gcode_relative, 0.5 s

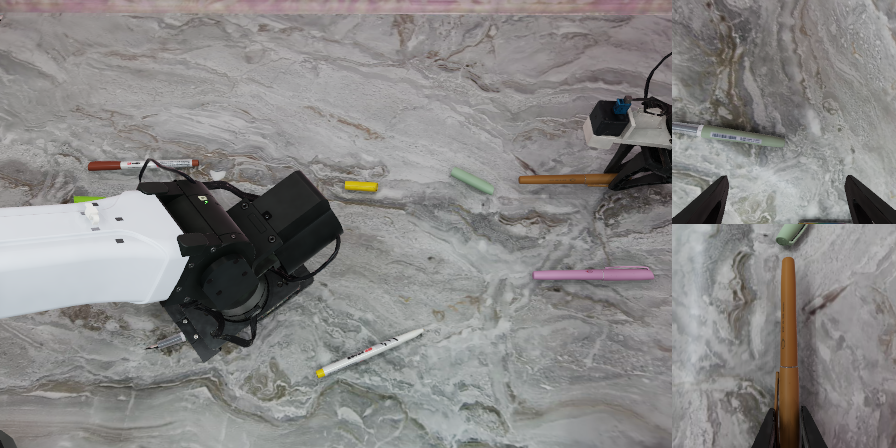R 409 -332 33, 2 50 -86, 100 2 4, 16. L 218 105 66, 35 5 -94, 59 -79 17, 83. Camera -111 0 724, 54 2 -84, 2 -100 -1

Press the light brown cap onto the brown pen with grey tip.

T1 G91 G1 X0.3 Y-0.3 Z0.4 A-0.2 B0.1 C-0.1 S0.0
T2 G91 G1 X-6.4 Y2.1 Z-5.6 A3.5 B4.9 C16.3 S83.3
